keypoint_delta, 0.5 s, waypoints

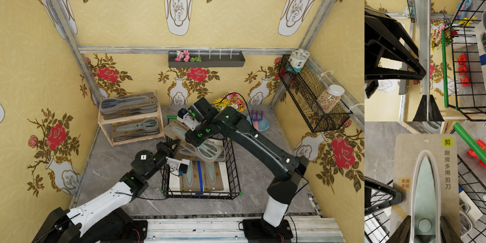R 35 611 422, -39 86 33, 65 1 76, 38. L -20 628 408, 66 2 75, 1 100 -4, 3. Camera 884, 0 77 64, 100 0 0

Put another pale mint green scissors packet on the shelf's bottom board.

R501498500525500530475499473 L501498501499494500500503499
